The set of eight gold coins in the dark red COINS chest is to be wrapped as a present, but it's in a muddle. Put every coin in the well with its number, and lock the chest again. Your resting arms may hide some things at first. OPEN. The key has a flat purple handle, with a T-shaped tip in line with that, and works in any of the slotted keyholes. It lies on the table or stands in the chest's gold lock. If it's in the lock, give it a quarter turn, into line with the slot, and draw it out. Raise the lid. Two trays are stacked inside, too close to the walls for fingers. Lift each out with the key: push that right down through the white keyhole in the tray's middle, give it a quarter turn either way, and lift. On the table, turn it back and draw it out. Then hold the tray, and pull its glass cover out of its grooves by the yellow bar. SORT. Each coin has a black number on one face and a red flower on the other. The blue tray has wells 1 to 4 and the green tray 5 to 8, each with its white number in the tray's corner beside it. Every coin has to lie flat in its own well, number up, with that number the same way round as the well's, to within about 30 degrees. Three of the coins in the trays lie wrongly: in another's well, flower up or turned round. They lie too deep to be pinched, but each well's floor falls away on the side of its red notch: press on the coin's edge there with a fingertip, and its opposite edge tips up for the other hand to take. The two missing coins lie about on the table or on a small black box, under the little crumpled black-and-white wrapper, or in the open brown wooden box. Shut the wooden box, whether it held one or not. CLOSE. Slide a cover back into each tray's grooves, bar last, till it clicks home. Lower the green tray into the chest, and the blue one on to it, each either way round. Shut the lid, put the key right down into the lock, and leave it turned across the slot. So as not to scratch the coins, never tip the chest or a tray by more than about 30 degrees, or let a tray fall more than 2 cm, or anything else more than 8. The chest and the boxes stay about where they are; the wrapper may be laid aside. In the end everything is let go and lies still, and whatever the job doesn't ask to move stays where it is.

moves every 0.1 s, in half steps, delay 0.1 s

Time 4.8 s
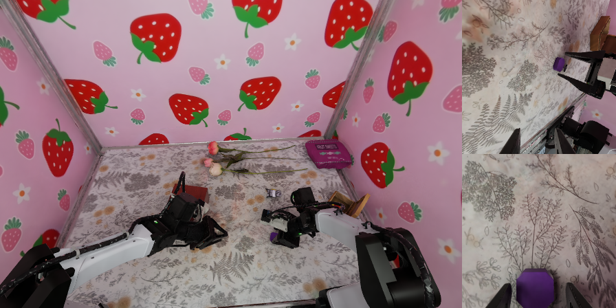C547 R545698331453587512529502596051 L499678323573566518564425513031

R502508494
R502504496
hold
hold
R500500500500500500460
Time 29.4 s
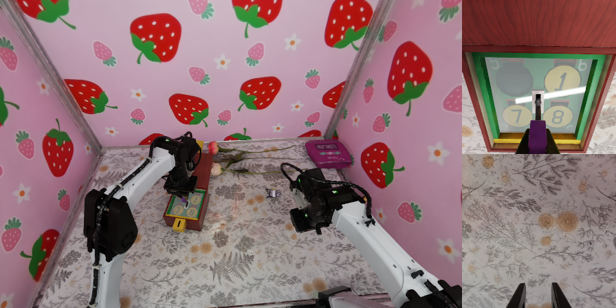C547 R559670330493597523597501525025 L463676357500600501599500484012

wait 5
L498502498
L498504496500502500490
L498506496
L498508496
L498512496
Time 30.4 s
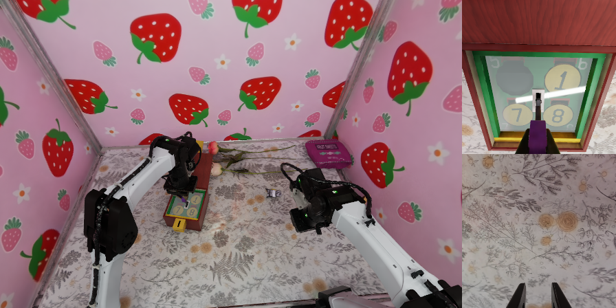C547 R559670330493597523597501525025 L462676357499600500599501484012

L498514498
L498514498
L500514500
L500514500
L500514500
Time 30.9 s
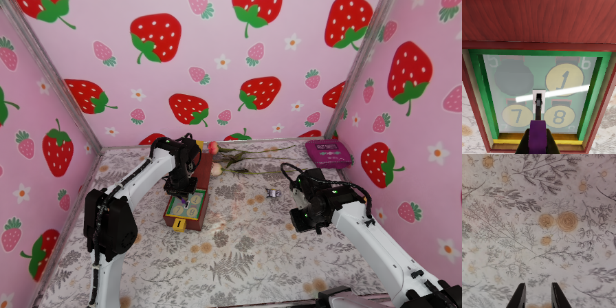C547 R559670330493597523597501525025 L462677357499600500599501484012

L500514500
L500514500
L500514500
L500514502
L500514502
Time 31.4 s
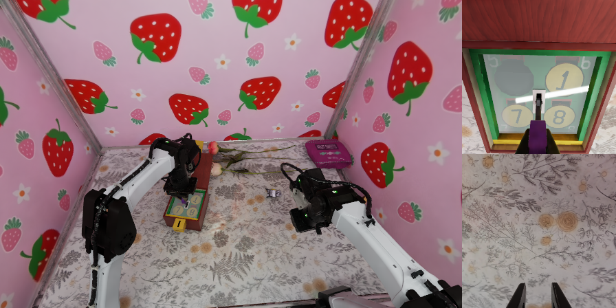C547 R559670330493597523597501525025 L462677356500600501599501484012

L500514502
L500514502
L500514502
L500514502
L500514502
L500514502
L500498502
L500484502
L500484502
L500484500
L498490498
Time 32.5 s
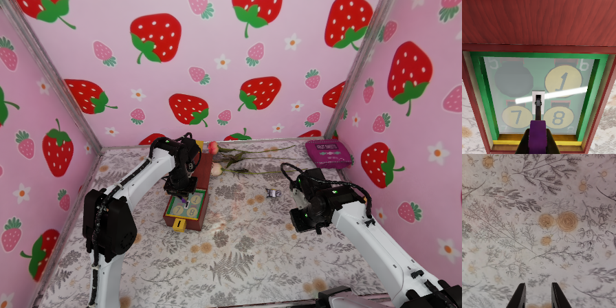C547 R559670330493597523597501525025 L462677357500600501599500484012

L498494498
L498494498
L498494496
L498494496
L498494496
L498494496
L498494496
L498494498
L498494498
L500494500
L500494502
L502494504
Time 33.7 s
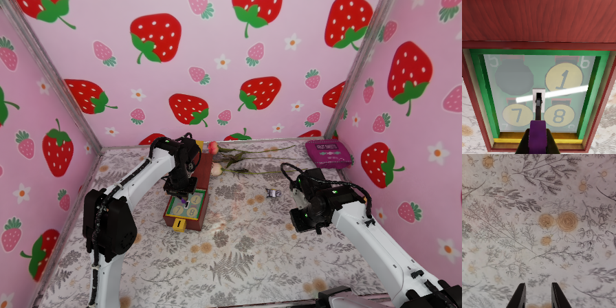C547 R559670330493597523597501525025 L462676357499600500599501484012

L502496504
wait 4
L500504500
L500506500
L498508498
L498512498
L498514498
L498518498
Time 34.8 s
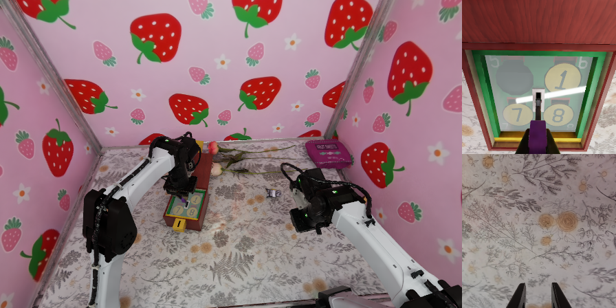C547 R559670330493597523597501525025 L462676357499600500599501484012

L500522500
L500518500
L500514500
L500514500
L500514502
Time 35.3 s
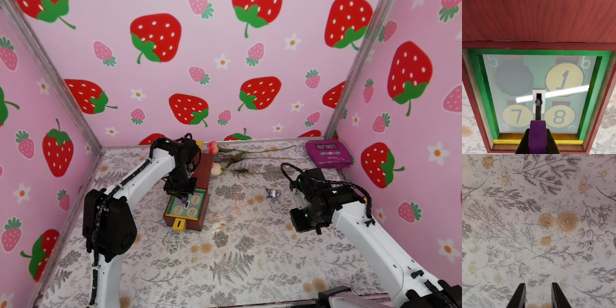C547 R559670330493597523597501525025 L462677356499600500599501484012

L500514502
L500514502
L500514502
L500514502
L502514502
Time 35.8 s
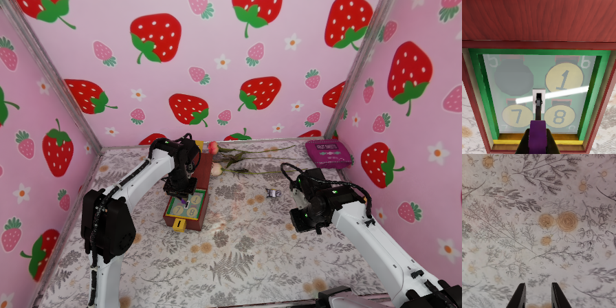C547 R559670330493597523597501525025 L462677356500600501599500484012

L502514502
L500514502
L500514502
L500514502
L502498502
L500484502
L500484502
L500486502
L500490498
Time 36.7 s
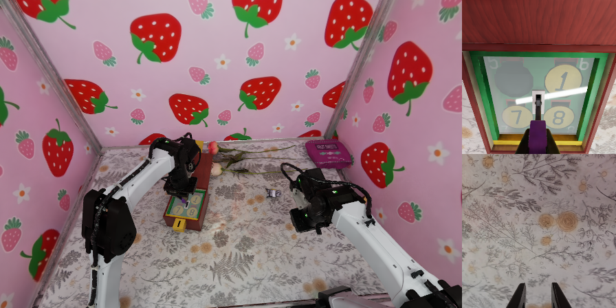C547 R559670330493597523597501525025 L462677357500600502599500484012

L500494498
L498494498
L498494498
L498494498
L500494498
L498494498
L498494498
L498494498
L500494500
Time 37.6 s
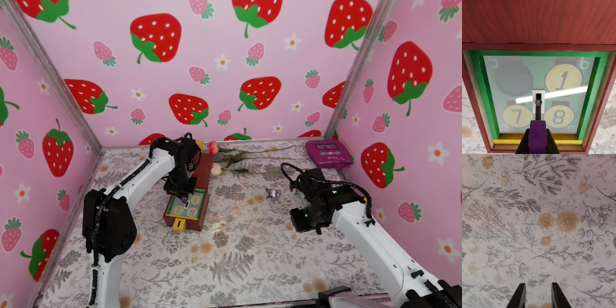C547 R559670330493597523597501525025 L462676357500600501599501484012

hold
hold
hold
hold
hold
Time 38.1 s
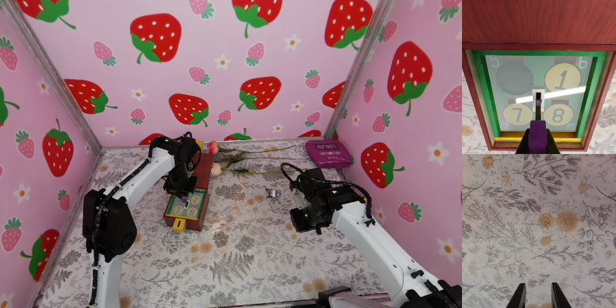C547 R559670330493597523597501525025 L462676357500600501599501484012

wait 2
L500502500
hold
L500506498
L500508498
L500510498
L498514498
L498518498
L500520500
L500514502
L500514502
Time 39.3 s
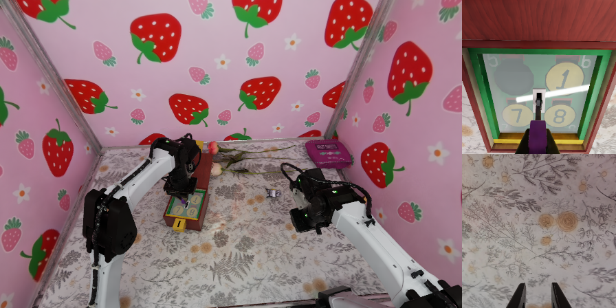C547 R559670330493597523597501525025 L462677356499600500599501484012

L500514502
L502514500
L502514500
L502514502
L500514502
L500514502
L500514502
L502514502
L500514502
L500514502
L500514502
L502500502
L502484502
L502484502
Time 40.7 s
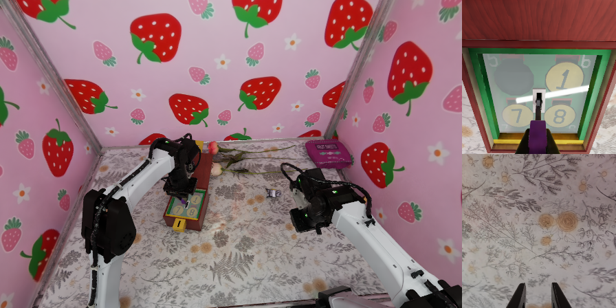C547 R559670330493597523597501525025 L462677356499600501599501484012

L500486502
L498492498
L498498496
hold
L498498496
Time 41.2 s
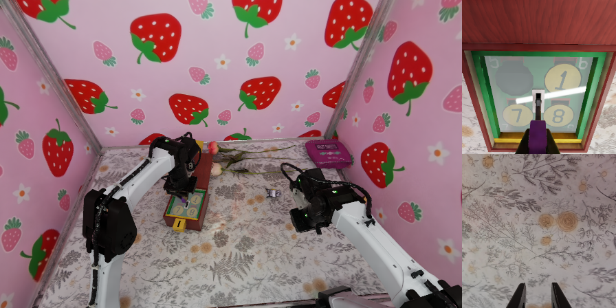C547 R559670330493597523597501525025 L462676357500600501599501484012

L498498496
L498498496
L498498496
hold
L498498496
hold
L500500500
hold
L500504502
L500506502
L500508502
L500510502
L502512504
L504516504
L504514506
L504514506
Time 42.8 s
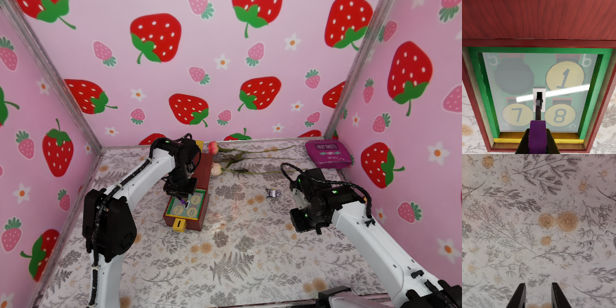C547 R559670330493597523597501525025 L462677356499600500599501484012

L502514506
L502514506
L502514506
L504514506
L504514506
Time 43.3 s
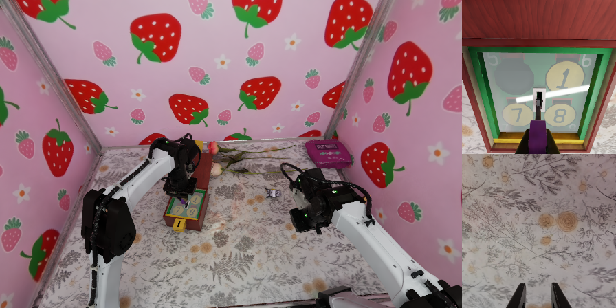C547 R559670330493597523597501525025 L462677356499600500599501484012

L504514506
L502514506
L502514506
L502514506
L504514506
L504514506
L503512510
L503510512
L505510514
L507508517
L509508519
L508508521
L506508521
L506508521
L507508519
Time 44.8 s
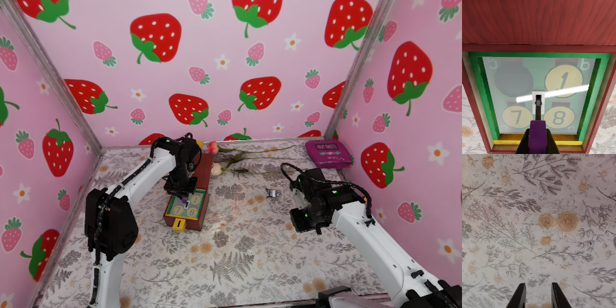C547 R559670330493597523597501525025 L463678357499600500599501484012

L507504515
L505496512
L505492512
L505494510
L505496510
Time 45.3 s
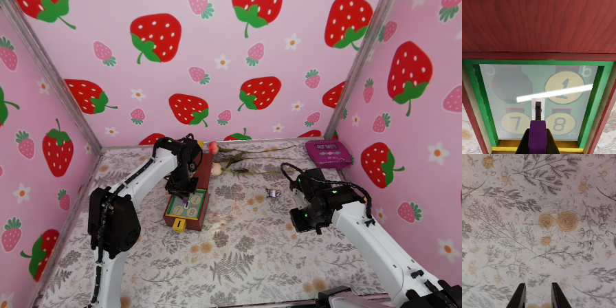C547 R559670330493597523597501525025 L463679358498600499599501484012

L503496510
L503496510
L503496508
L503498508
L503498508
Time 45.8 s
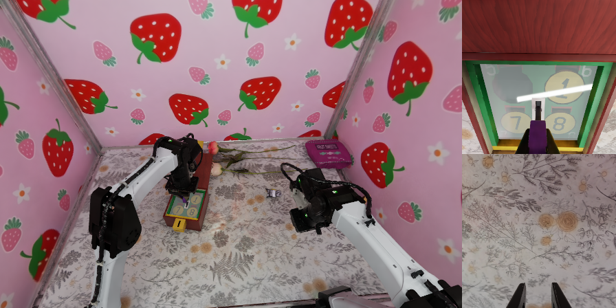C547 R559670330493597523597501525025 L463679358498600499599501483012

L503498508
L503498508
L503498508
L503498508
L504498506
L504498506
L502498506
L502498506
L502498506
L504498506
L502506504
L502512504
L500514502
L500520502
L500520502
L500518500
L500510500
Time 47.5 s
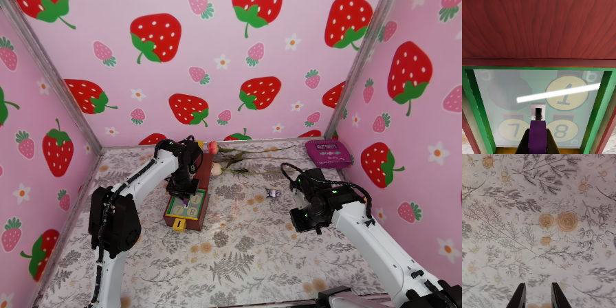C547 R559670330493597523597501525025 L463681358499600499599501483012

L500508500
L500508500
L500508500
L500508500
L500508500
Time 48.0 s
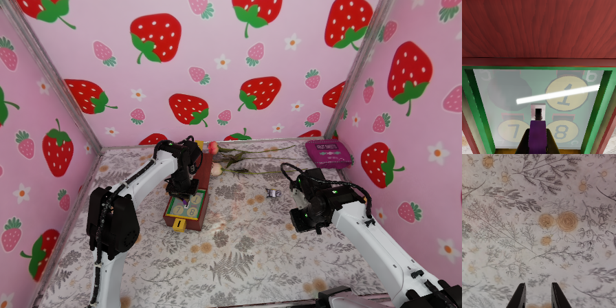C547 R559670330493597523597501525025 L463681358499600500599501483012

L500508500
L500508500
L500508500
L500508500
L500508500
L500508500
L500508502
L502508500498544500490
L502508500498590500490
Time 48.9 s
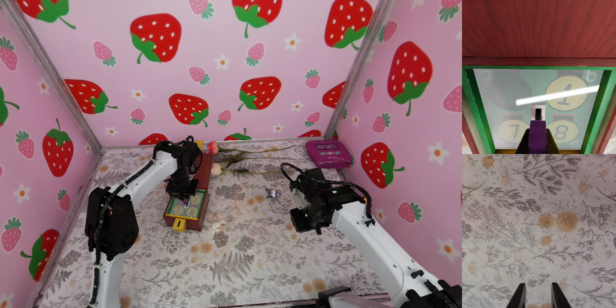C547 R559670330493597523597501525025 L463681358499600501597501475012

L502508500498626500490
L502508500498646500490
L502508500498656500490
L504508498498662502490
L504508498498664502490
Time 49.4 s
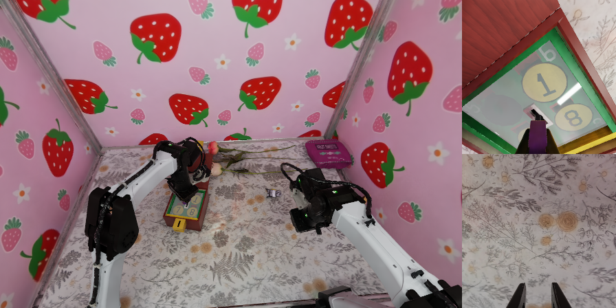C547 R559670330493597523597501525025 L463681358501600500553499415012

L502508498498666502490
L500508500498620502490
L498508500498576502490
L498502500498540502490
L498494500498520502490
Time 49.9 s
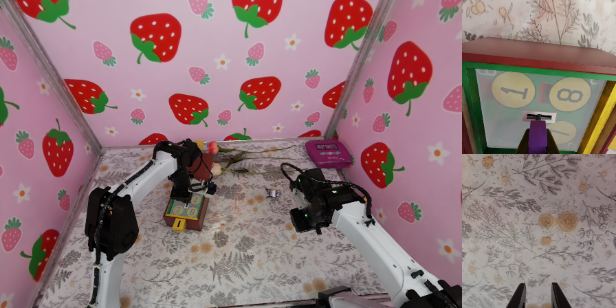C547 R559670330493597523597501525025 L463681357502600498489498401012

L498488500500510502490
L498480500500506502490
L498482500
L498482502
L498482502
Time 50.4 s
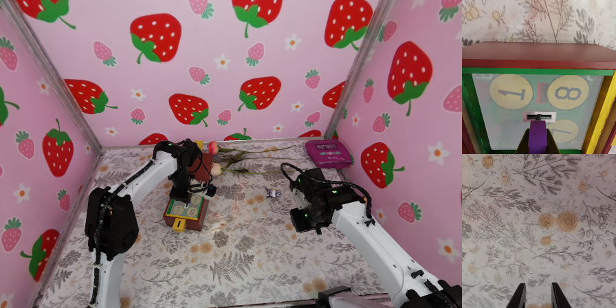C547 R559670330493597523597501525025 L463681357502600498485498401012

L498482502
L498482502
L498482502
L498484500
L498488500
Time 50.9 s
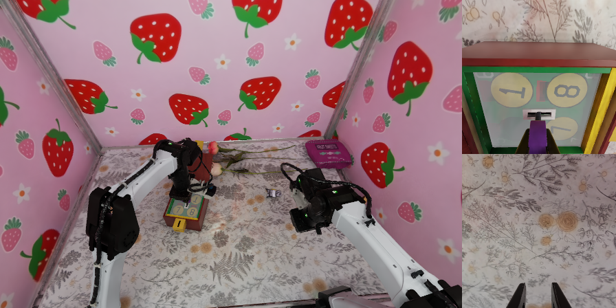C547 R559670330493597523597501525025 L463681358501600497484497401012

L498490500
L498490500
L498490500
L500490500
L500492500
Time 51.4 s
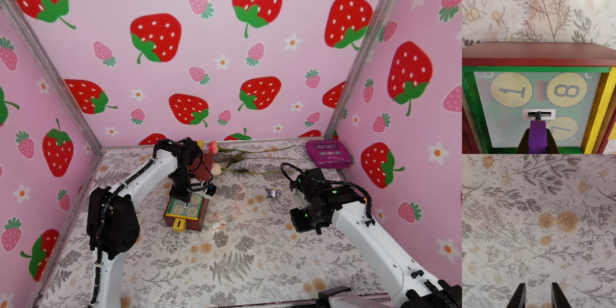C547 R559670330493597523597501525025 L463680357501600497484497401012

L500494500
L500496500
hold
L500496500
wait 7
L500478500
L500462500
L500444500
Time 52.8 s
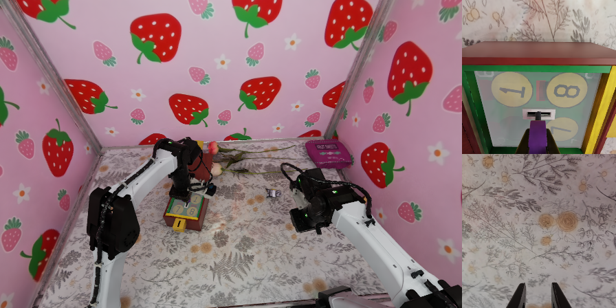C547 R559670330493597523597501525025 L463677357501600497484497401012

L500436504
L500440504504500496490
L496452496502500496490
L493482483
L489500465484500503490
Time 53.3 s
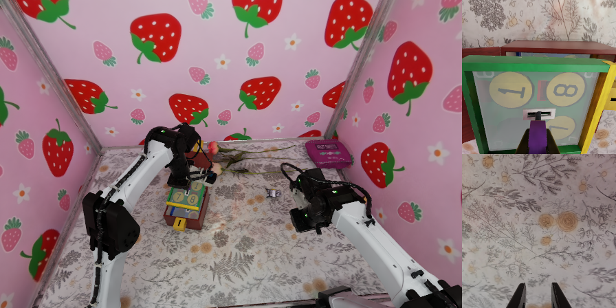C547 R559670330493597523597501525025 L465666362505600509484509402012

L489504461482500505490
L489504461482500505490
L489504461482500505490
L487504461482500505490
L489504463482500505490
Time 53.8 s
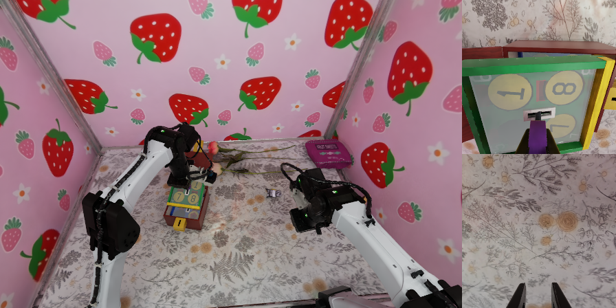C547 R559670330493597523597501525025 L465666362504600507484508402012

L490504467486500503490
L494502475488500501490
L497504482492500501490
L499504488494500500490
L501504492
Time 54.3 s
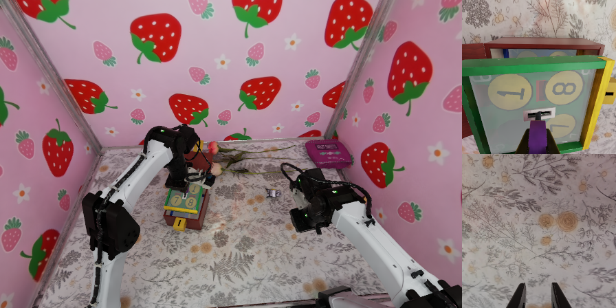C547 R559670330493597523597501525025 L463665358502600502484502401012

L500504496
L500504496
hold
hold
hold
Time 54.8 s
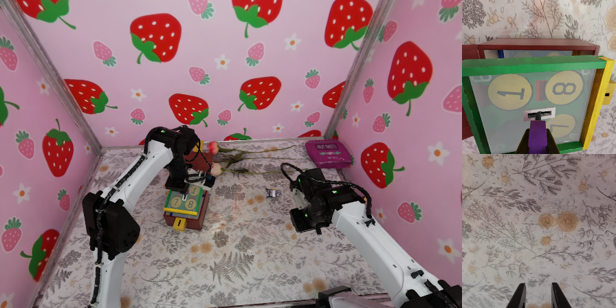C547 R559670330493597523597501525025 L463666357502600500484500401012

L502496504
L502496504
L502498504
L502498504
hold
L522498496500478500490
L543500489500458500490
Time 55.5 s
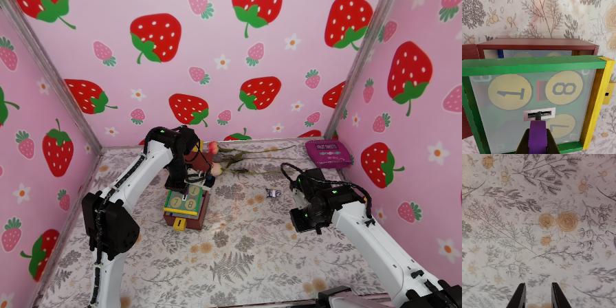C547 R559670330493597523597501525025 L464666357503600500485501401012

L559500484500438498490
L570506479500430496490
L568512479498424496490
L564514483498418496490
L561514487498416496490
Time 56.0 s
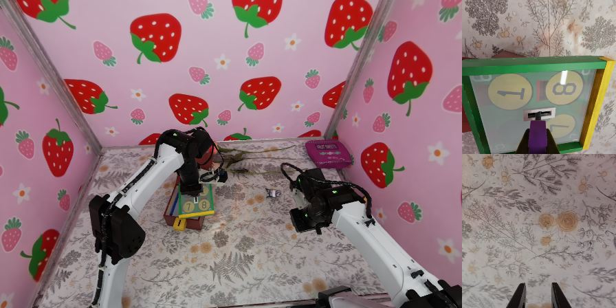C547 R559670330493597523597501525025 L477664352504600504526503404012

L565514491500416494490
L567518491498416494490
L567524491494416496490
L569530493494416496490
L567532491496416494490
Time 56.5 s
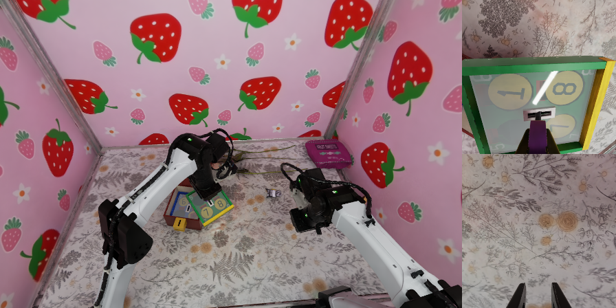C547 R559670330493597523597501525025 L490662349507599508567501426012

L563536485492416495490
L563536487492416495490
L563548495492416497490
L559562494490416497490
L546576496486416503490
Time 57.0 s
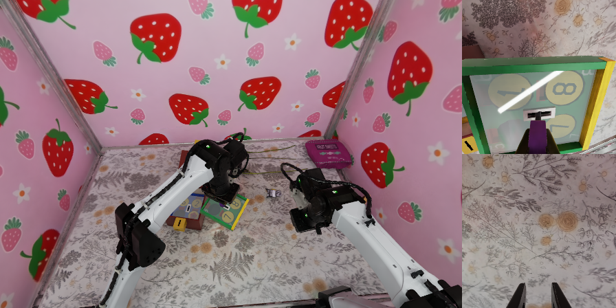C547 R559670330493597523597501525025 L501665345508599509592496460012

L538586501485418507490
L533596509485420509490
L526598506485422513490
L518596505489444513490
L512592503491464511490
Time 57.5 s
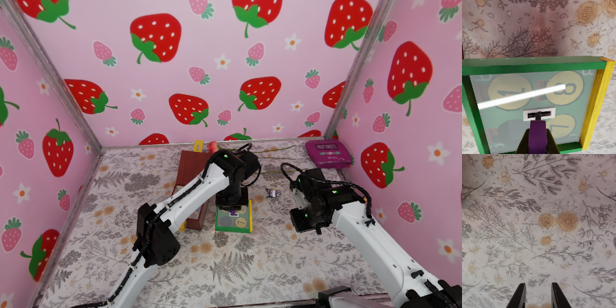C547 R559670330493597523597501525025 L507678345503600503600497504012

L504578500493482510490
L500572500495490510490
L500562502497494508490
L500554502500496506490
L500550502500498506490
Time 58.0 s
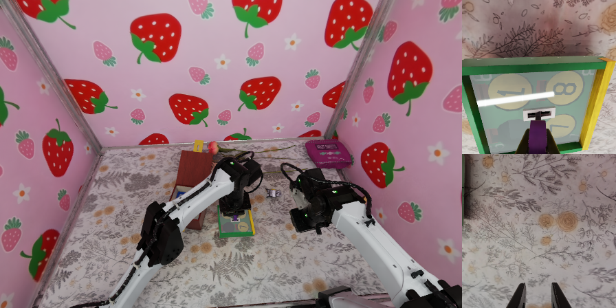C547 R559670330493597523597501525025 L508687344501600500599499512012

L498544502
L500530502
L498524500
L496518500
L494518498
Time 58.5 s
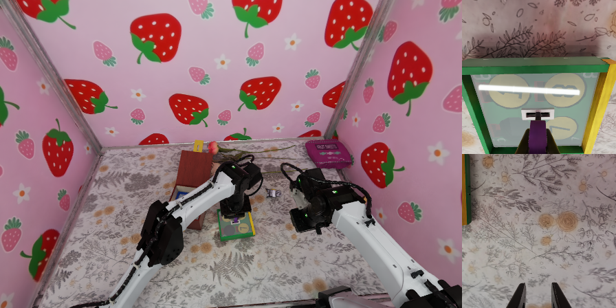C547 R559670330493597523597501525025 L508690345501600501599499512012

L494518498500500506490
L494518498500500506490
L494516498500500506490
L494516498500500506490
L494514498
L494514498
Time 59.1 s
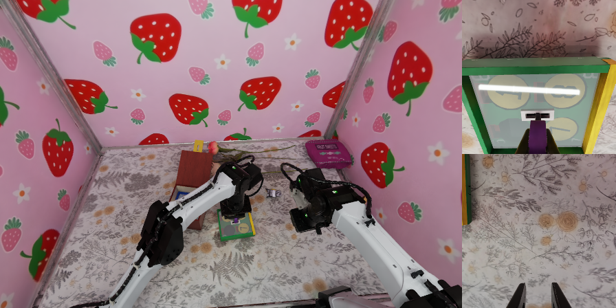C547 R559670330493597523597501525025 L508691345500600501599500512012

L494510498
L494510500
L494510500
L494510498
L494508498
L494508498
L494508500
L494508498
L494508498
L496508498
L496508498
L496508500
L496508500
L498508500
L498508500
L498508500
L498508498
L500508498
L500506498
L498506498
L498508498
L500506498498544502490
L500508498498588502490
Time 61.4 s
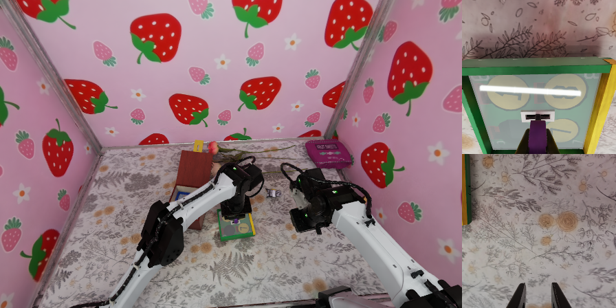C547 R559670330493597523597501525025 L508691345499600502600500509012

L502506498498624502490
L502506500498644502490
L504506498498654502490
L504506498498660502490
L504506498498664502490
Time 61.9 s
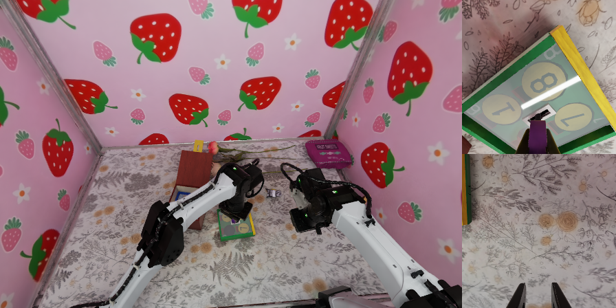C547 R559670330493597523597501525025 L509691345501600502577500436012

L502506498498664502490
L502506500498620500490
L502506500498576500490
L502506498498540500490
L504506498498522500490
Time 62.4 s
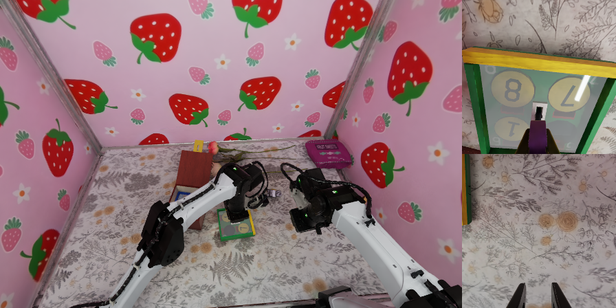C547 R559670330493597523597501525025 L509691344502600500520500402012

L502496498498514500490
L502488498498508500490
L502478498
L502468498
L502468498
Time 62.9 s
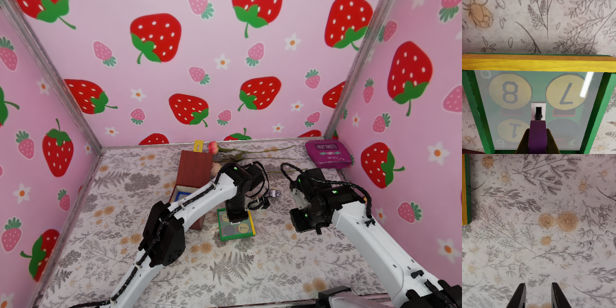C547 R559670330493597523597501525025 L509691344501600499516499401012

L502468498
L502470498
L502470498
L502470498
L502470498
